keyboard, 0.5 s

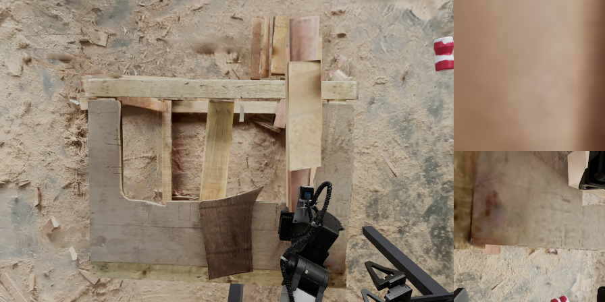R 274 794 -368, -44 82 35, -6 -42 90, 93. L 120 887 -229, 2 95 30, 100 0 -7, 57. Camera 1645, -8 99 -8, 100 8 0

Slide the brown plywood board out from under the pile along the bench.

R> d11 r7 k1 e2 j2 L> f1 s1 x41
